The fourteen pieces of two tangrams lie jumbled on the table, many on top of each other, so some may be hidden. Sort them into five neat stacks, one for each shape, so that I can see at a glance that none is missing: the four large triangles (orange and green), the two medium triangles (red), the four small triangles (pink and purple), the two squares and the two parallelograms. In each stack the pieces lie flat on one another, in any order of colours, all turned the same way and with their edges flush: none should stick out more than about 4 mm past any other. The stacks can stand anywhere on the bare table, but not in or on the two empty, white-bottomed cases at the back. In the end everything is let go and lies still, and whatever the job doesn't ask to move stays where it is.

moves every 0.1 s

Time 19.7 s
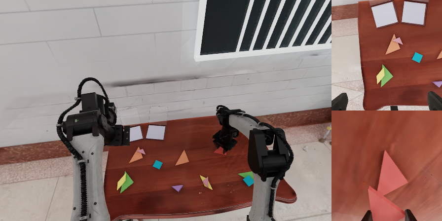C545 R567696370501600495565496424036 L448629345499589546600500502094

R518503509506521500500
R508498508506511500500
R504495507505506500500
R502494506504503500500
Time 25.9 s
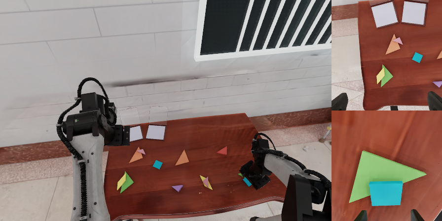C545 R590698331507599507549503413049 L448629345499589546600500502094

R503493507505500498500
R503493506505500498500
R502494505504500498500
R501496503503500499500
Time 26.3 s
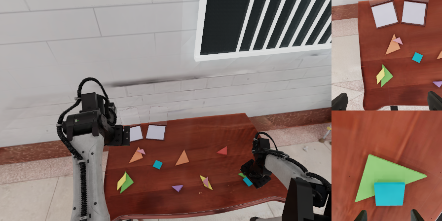C545 R591696333509599511549506413049 L448629345499589546600500502094

R501499501
hold
hold
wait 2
R501505501
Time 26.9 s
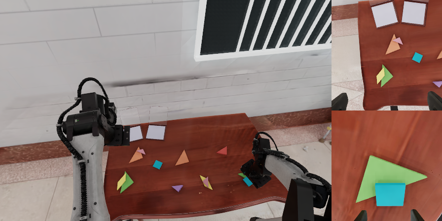C545 R591696333509599512549506413049 L448629345499589546600500502094

R503509502
R504512502
R503515502
R502516501
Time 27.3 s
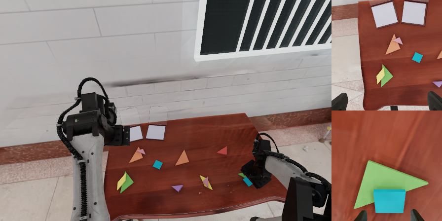C545 R592699333509599513549507413049 L448629345499589546600500502094

R500515501
R500511501
R500509501
R500507501
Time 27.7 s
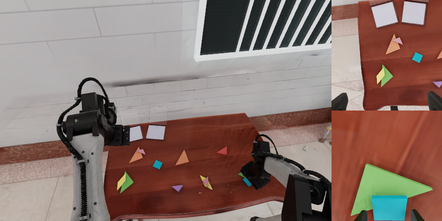C545 R592701333510599514549507413049 L448629345499589546600500502094

R499507500
R499506499
R499506498
R499506498
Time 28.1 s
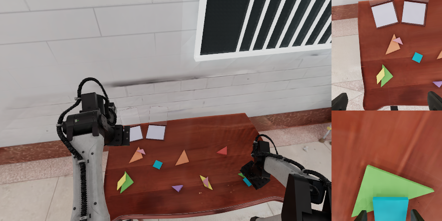C545 R592701334510599514549508413049 L448629345499589546600500502094

R499506498
R499505498
R499503499
hold
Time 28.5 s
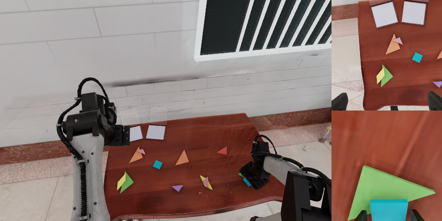C545 R592702333509599512549506413049 L448629345499589546600500502094

hold
hold
hold
R500500500500500500483
R500500500500500500483
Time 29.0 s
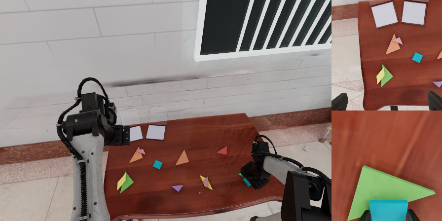C545 R592702333509599512549506413039 L448629345499589546600500502094

R499500500500500500490
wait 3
R500482500500500500506
R500464500
R495456502500499500500
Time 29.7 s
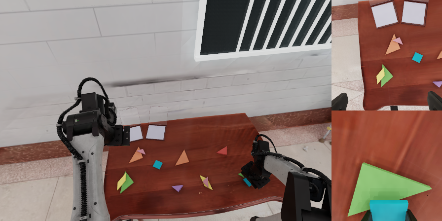C545 R592699333509599512549506413037 L448629345499589546600500502094

R491453505501498500500
R468467503498492500500
R446479502495486500500
R428486505494480499500
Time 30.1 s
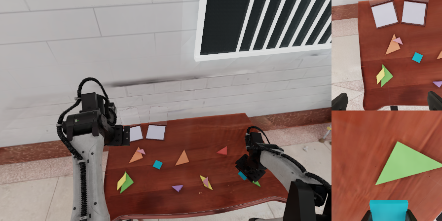C545 R581691337507599513561506421037 L448629345499589546600500502094

R424489509495480498500
R424492511495482498500
R424493511495484497500
R424492512496487498500
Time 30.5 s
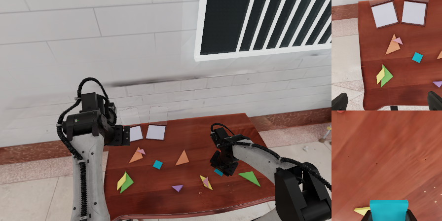C545 R554690342504600509580503440037 L448629345499589546600500502094

R423492513496489498500
R424493512496492499500
R423494511496493499500
R423494508495496499500
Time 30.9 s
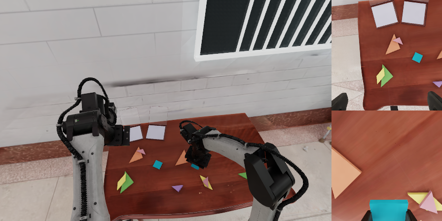C545 R527690350502600508588502452037 L448629345499589546600500502094

R422494506495497500500
R422497504494499500500
R423500502493500500500
R431508500492501499500
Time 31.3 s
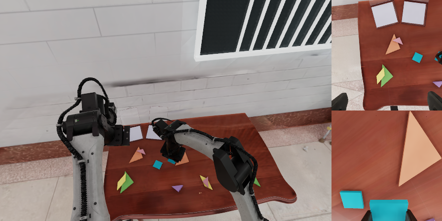C545 R499691357499600508590505457037 L448629345499589546600500502094

R439514496492500498500
R460514491492500497500
R475511489493500497500
R492504487493501496500
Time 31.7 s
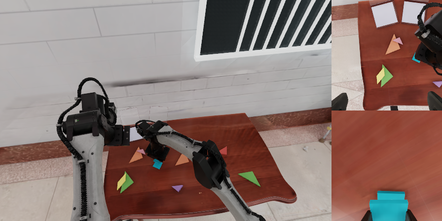C545 R484696360498600505591504459037 L448629345499589546600500502094

R499499488495501497500
R502497488495501497500
R502498488496501497500
R501498489496501498500
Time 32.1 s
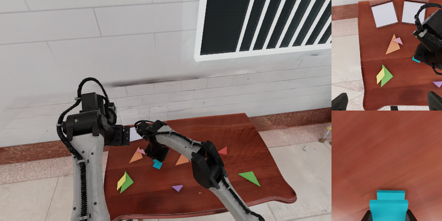C545 R484696359499600503591502458037 L448629345499589546600500502094

R500498490497501498500
R499498491
R499500493
R500501496
